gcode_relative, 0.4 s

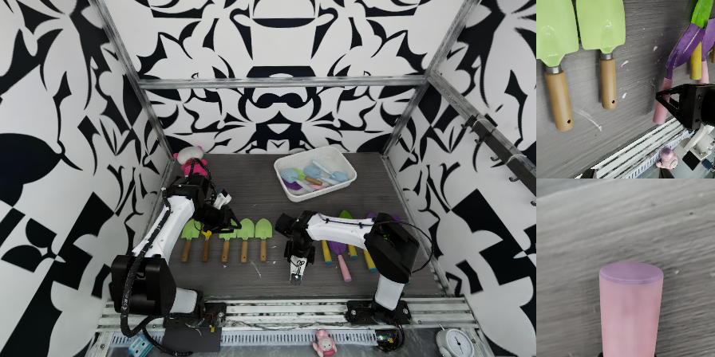R 155 -45 29, -21 4 -98, 25 97 -1, 22. L 236 177 172, -1 -64 -77, 0 -77 64, 37. Camera -120 64 884, 63 -1 -78, -1 -100 0

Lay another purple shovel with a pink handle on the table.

T1 G91 G1 X0.3 Y-0.1 Z0.5 A-0.1 B0.2 C0.1 S0.0
T2 G91 G1 X0.0 Y0.0 Z0.0 A0.0 B0.0 C0.0 S37.6
